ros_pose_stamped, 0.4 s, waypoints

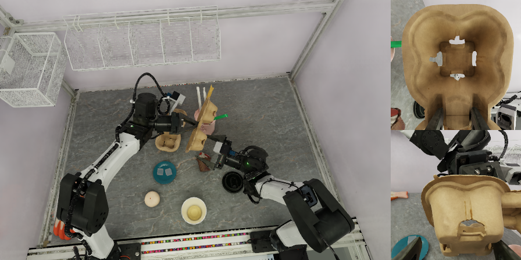R 320 -53 202, 46 89 8, 87 -46 19, 78. L 393 -33 234, -4 -98 -21, -32 -19 93, 30. Camera 54 -17 895, 43 -2 -90, -9 -100 -2
right_pose: {position: {x: 0.3202, y: -0.0532, z: 0.2023}, orientation: {x: -0.544, y: -0.406, z: -0.660, w: 0.321}}
right_gripper: {position: 0.0783}
left_pose: {position: {x: 0.3928, y: -0.0335, z: 0.2341}, orientation: {x: 0.766, y: -0.139, z: 0.089, w: 0.621}}
left_gripper: {position: 0.0304}

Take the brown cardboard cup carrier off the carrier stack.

right_pose: {position: {x: 0.3261, y: -0.0517, z: 0.2143}, orientation: {x: -0.533, y: -0.407, z: -0.673, w: 0.313}}
right_gripper: {position: 0.0702}
left_pose: {position: {x: 0.3925, y: -0.0333, z: 0.2332}, orientation: {x: 0.766, y: -0.138, z: 0.088, w: 0.621}}
left_gripper: {position: 0.0266}
